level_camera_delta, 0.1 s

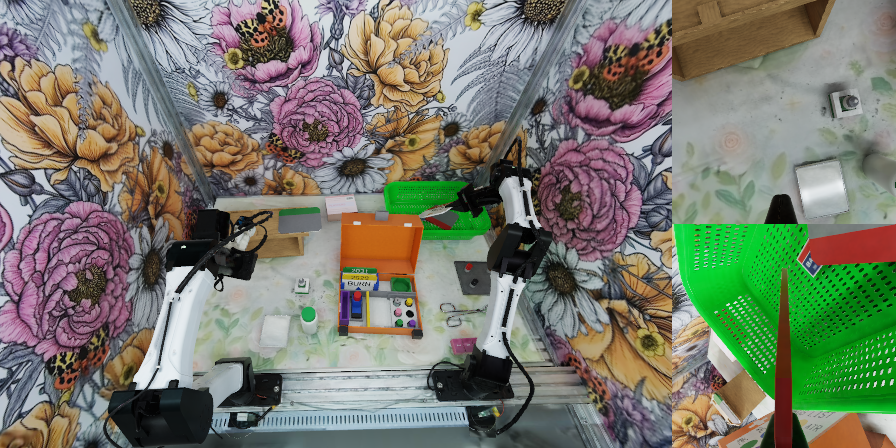R 396 713 682, -59 73 33, 44 64 -62, 5. L -235 646 402, 11 88 46, 97 0 -23, 0. Camera 881, 0 76 65, 100 0 0

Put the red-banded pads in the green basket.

R496503520514503493495 L500500500500500500501
